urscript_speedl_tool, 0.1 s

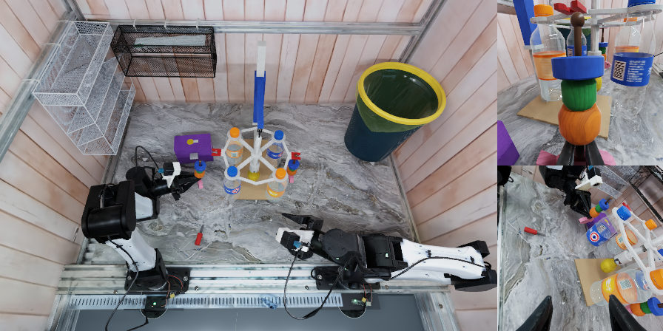R 99 711 229, -75 40 53, 29 -53 80, 49. L -169 806 427, 95 0 31, 31 3 -95, 8. Camera 947, 1 86 50, 100 -1 0

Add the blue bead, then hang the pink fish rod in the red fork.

speedl(in_tool([0.000, 0.000, 0.000, 0.00, 0.00, 0.00]), a=5) # right
rq_move(114) # right
speedl(in_tool([0.016, -0.019, 0.007, -0.02, 0.02, -0.03]), a=5) # left
rq_move(255) # left
